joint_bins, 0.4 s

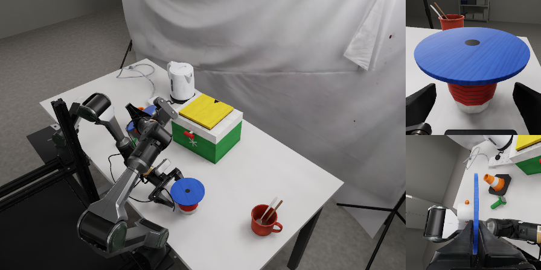R joints 5 51 -59 49 62 6, 152 -82 376, 31 84 -46, 32 -54 -78, 5. L joints -62 129 -54 13 -52 -6, 194 -184 58, 25 -92 -30, -96 -27 1, 99. Camera -230 -798 1037, 49 55 -68, 75 -67 0

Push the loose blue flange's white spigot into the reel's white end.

128 128 128 128 128 128 0 125 142 104 124 137 127 253
